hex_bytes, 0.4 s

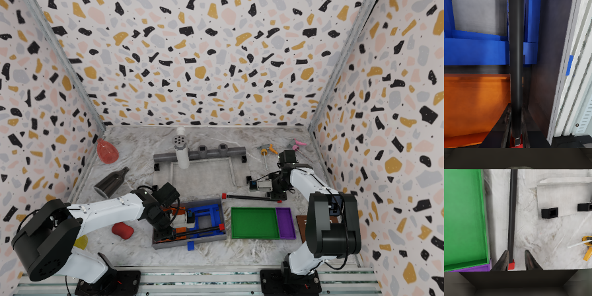R 200 810 442, -28 94 22, -1 -23 97, 27. L -170 838 275, 28 95 -13, 18 -19 -97, 14. Camera 873, 1 77 64, 100 -1 0

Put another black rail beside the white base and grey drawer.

800800800800800800B1E84181D73980C805803FFF
